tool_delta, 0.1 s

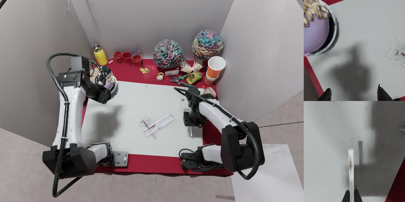R 194 835 297, 1 100 -3, 100 -1 -4, 4. L -224 660 378, 17 93 33, 90 -1 -43, 55. Camera 877, -1 89 47, 100 1 0

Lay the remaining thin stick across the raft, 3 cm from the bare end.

R524432488500502459496 L500500500500500500501
